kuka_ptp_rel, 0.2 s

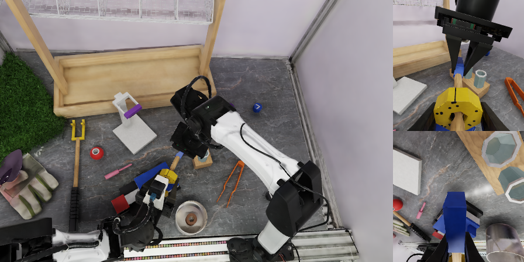R joints 36 105 90 -68 -13 62, 282 -62 135, -2 26 -96, -46 -86 -23, 18. L joints -79 94 24 61 -52 -7, 198 -18 138, 89 -44 -14, -44 -90 0, 48. Camera 5 -6 865, 42 -13 -90, -6 -99 11

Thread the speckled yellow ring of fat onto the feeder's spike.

R: GRIP(0.0)
L: PTP_REL {A1 0.67, A2 0.66, A3 0.32, A4 0.56, A5 0.53, A6 0.10}
L: GRIP(42.2)
